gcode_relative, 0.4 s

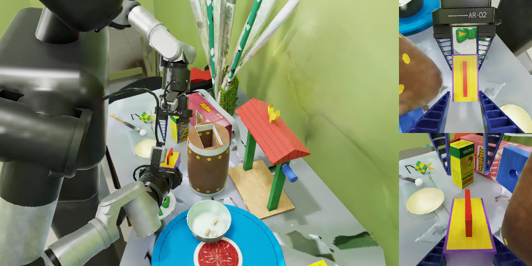R 200 90 80, 31 86 -40, 94 -34 -1, 52. L 220 141 151, -21 -58 -79, -94 34 0, 42. Camera 169 -611 851, 14 73 -67, 98 -19 0

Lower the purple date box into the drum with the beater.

T1 G91 G1 X0.0 Y0.0 Z0.0 A0.0 B0.0 C0.0 S10.8
T2 G91 G1 X-14.2 Y30.5 Z23.0 A7.9 B0.7 C9.5 S42.4
